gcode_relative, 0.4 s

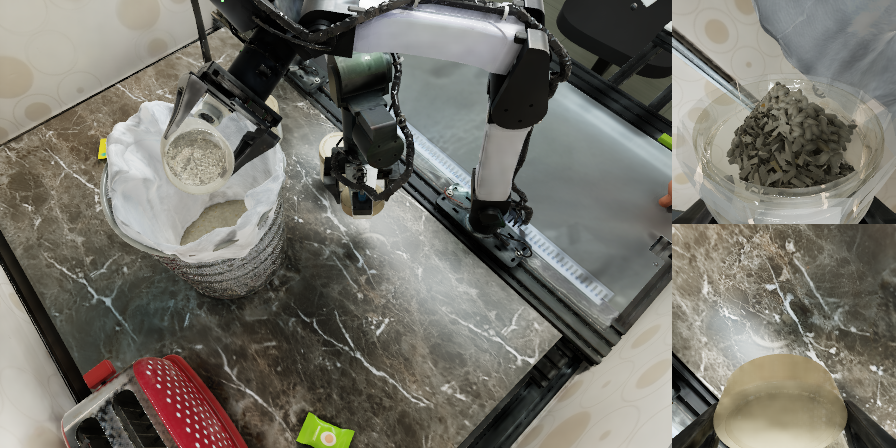R 178 133 115, 14 25 -96, 75 -66 -7, 84. L 395 65 373, 92 23 -30, -38 61 -69, 78. Camera 479 406 792, -30 -34 -89, -75 66 0

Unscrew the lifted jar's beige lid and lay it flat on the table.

T1 G91 G1 X5.4 Y3.0 Z-38.2 A-5.4 B1.9 C2.3 S70.4
T2 G91 G1 X-0.6 Y0.0 Z0.2 A5.0 B1.7 C-1.7 S64.2
